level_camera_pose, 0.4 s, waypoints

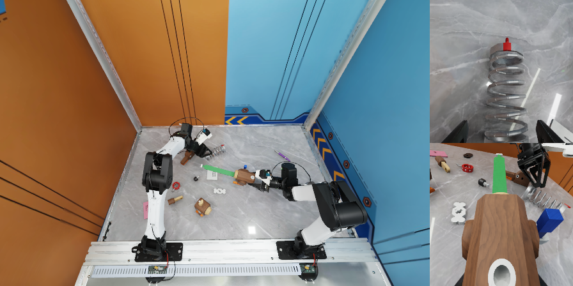R 174 815 419, -89 31 33, 27 -23 94, 52. L -55 833 617, 69 69 22, 51 -25 -82, 66. Camera 892, -1 78 63, 100 2 0
R543704355411531533527477594052 L486708404569569522551475418066

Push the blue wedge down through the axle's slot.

R541701349405523519515482597012 L487707404570568522550475417067
